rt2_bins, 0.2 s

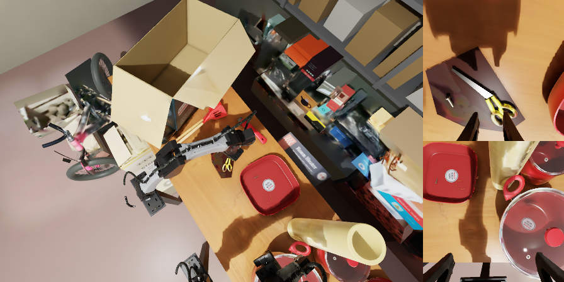R 279 -281 304, 46 -1 -89, -1 -100 1, 93. L 443 136 64, 9 -4 -100, 22 -97 5, 29. Camera 207 -24 1032, 19 27 -94, 81 -58 0

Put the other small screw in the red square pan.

0 128 128 128 128 128 128 0 122 145 126 130 135 141 173
